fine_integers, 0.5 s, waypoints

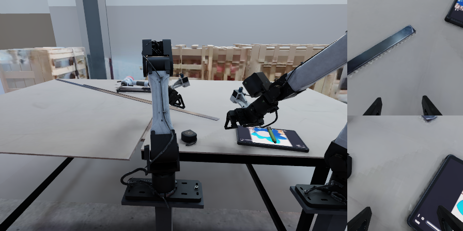R 302 -28 73, 58 34 -74, 43 -90 -8, 88. L 500 196 91, 24 -65 -72, -94 -35 0, 54. Camera -426 180 391, 93 5 -36, 6 -100 0
30194,-2759,7322,-26777,-5627,-10026,8823,50042,19571,9110,21062,-14705,8614,5417

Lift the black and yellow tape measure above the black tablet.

29399,4314,7816,-25176,-6438,-12069,8768,50093,19199,9760,20612,-14436,8981,5462
